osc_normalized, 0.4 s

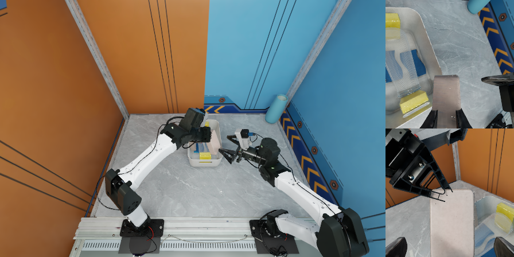R 300 -85 267, 50 86 -10, 85 -51 -14, 93. L 339 -11 280, 45 -58 -68, -34 -81 47, 18. Camera -113 56 881, 64 1 -77, 1 -100 -1

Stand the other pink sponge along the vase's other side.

[-0.140, -0.234, 0.209, -0.220, 0.127, -0.108, -1.00, 0.160, -0.033, -0.035, 0.095, -0.082, 0.179, 0.68]
